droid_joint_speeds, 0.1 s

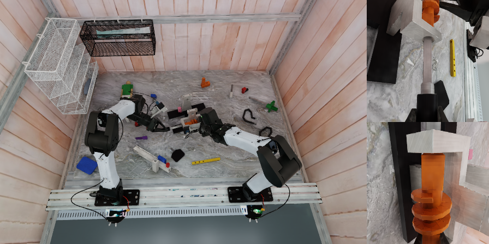R joints 35 87 46 -3 9 -75, 345 -94 90, 66 28 -70, 68 17 71, 16. L joints -12 116 78 -58 61 46, 308 87 85, -25 -84 -48, -69 -19 69, 20. Camera -148 -5 966, 49 0 -87, -2 -100 -1

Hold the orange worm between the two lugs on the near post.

[-0.05, 0.06, 0.03, -0.20, 0.35, -0.08, 1.00, 0.23, -0.05, -0.01, -0.60, -0.16, 0.46, 1.00]
